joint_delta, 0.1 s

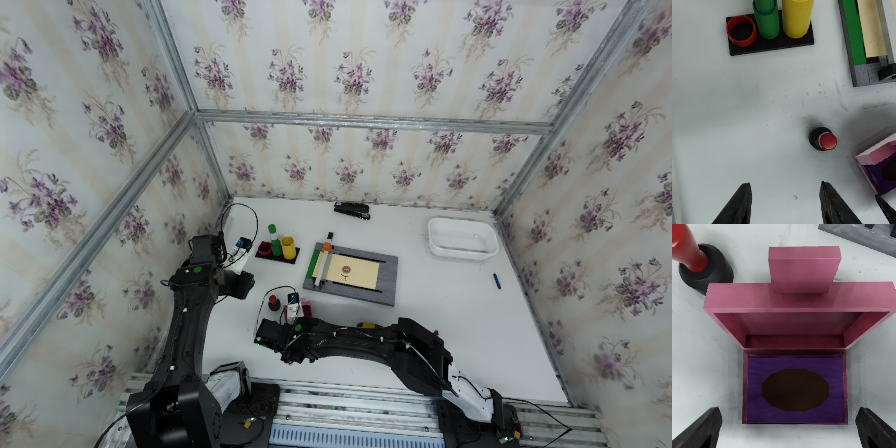R joints 78 134 108 -48 26 60, 173 179 42, 49 13 -86, 26 -97 -1, 87. L joints 15 63 53 -54 14 27, 256 333 168, 49 -13 -86, -25 -97 0, 46. Camera -127 58 889, 65 4 -76, 7 -100 1

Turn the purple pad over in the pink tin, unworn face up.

R494510493515497492501 L500500500500500500499
